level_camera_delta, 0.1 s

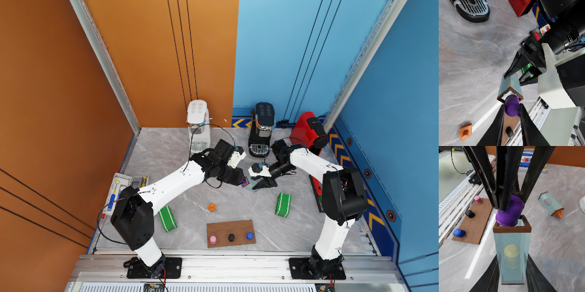R 145 757 421, -76 61 -20, -25 0 97, 36. L 87 695 405, 63 76 15, 69 -47 -55, 24. Camera 877, 0 76 64, 100 0 0

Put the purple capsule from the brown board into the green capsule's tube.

R500500500500500500464 L499500503501499500476
